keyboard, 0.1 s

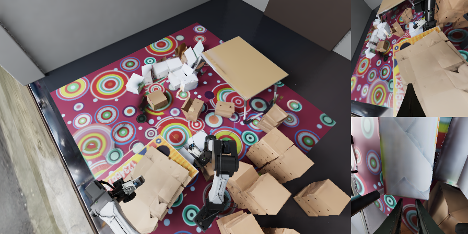R 128 1132 323, -43 89 -16, 66 43 62, 27. L -190 891 181, 43 65 63, 54 37 -75, 0. Camera 1260, 0 86 51, 100 0 0

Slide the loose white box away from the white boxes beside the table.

R> w1 x1
